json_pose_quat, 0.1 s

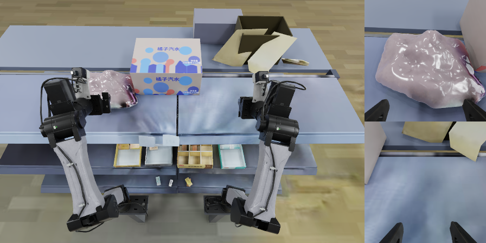R 269 -255 415, 81 5 -59, 4 -100 -3, 58. L 279 281 419, 83 1 -56, 2 -100 2, 92. Camera -169 -17 971, 54 -1 -84, 0 -100 1
{"right": {"position": [0.269, -0.255, 0.415], "rotation": [0.022, -0.890, -0.013, -0.454], "gripper": 0.058}, "left": {"position": [0.279, 0.281, 0.419], "rotation": [0.004, 0.882, 0.015, 0.471], "gripper": 0.092}}

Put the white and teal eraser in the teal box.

{"right": {"position": [0.233, -0.232, 0.408], "rotation": [0.027, -0.905, -0.013, -0.424], "gripper": 0.057}}
